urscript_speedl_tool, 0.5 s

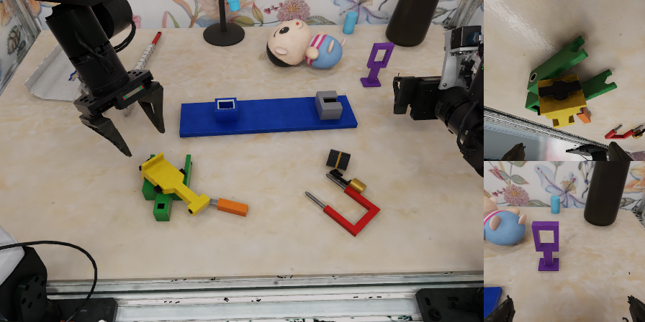R 332 379 498, -1 26 96, 100 -3 2, 93. L -157 374 354, 32 91 -27, 66 -2 75, 64. Camera 481, 0 77 63, 100 1 0

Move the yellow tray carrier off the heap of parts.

speedl(in_tool([0.000, 0.000, 0.000, 0.00, 0.00, 0.00]), a=5) # right
rq_move(0) # right
speedl(in_tool([-0.003, 0.005, 0.045, 0.21, 0.05, -0.16]), a=5) # left
rq_move(81) # left
